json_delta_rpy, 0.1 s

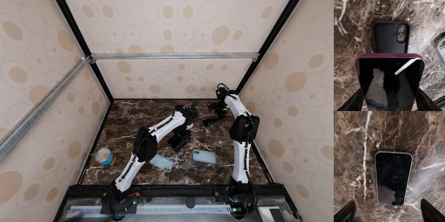R 496 -317 80, 10 1 -99, -90 -43 -10, 94. L 303 -31 104, -2 1 -100, -76 -65 1, 71. Camera -60 61 798, 64 -1 -77, -1 -100 1

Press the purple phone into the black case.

{"right": {"position": {"x": -0.1, "y": 0.1, "z": 0.4}, "rotation": {"roll": 0.0, "pitch": 0.1, "yaw": -0.2}, "grip": 1.00}, "left": {"position": {"x": 0.6, "y": 0.8, "z": 0.0}, "grip": 0.32}}
